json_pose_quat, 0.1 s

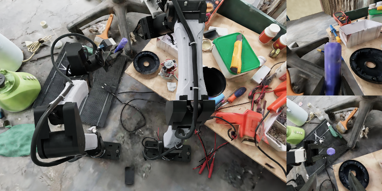R 380 -29 313, 32 64 -70, 58 -72 -39, 49. L 383 68 188, 66 -73 -20, -75 -62 -22, 24. Camera -43 -43 842, 33 0 -94, 3 -100 1
{"right": {"position": [0.380, -0.029, 0.313], "rotation": [0.290, -0.891, -0.240, -0.255], "gripper": 0.049}, "left": {"position": [0.383, 0.068, 0.188], "rotation": [0.192, 0.668, -0.391, 0.604], "gripper": 0.024}}

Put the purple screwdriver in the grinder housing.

{"right": {"position": [0.380, -0.015, 0.299], "rotation": [0.313, -0.882, -0.263, -0.236], "gripper": 0.050}, "left": {"position": [0.386, 0.059, 0.218], "rotation": [0.193, 0.609, -0.440, 0.631], "gripper": 0.013}}
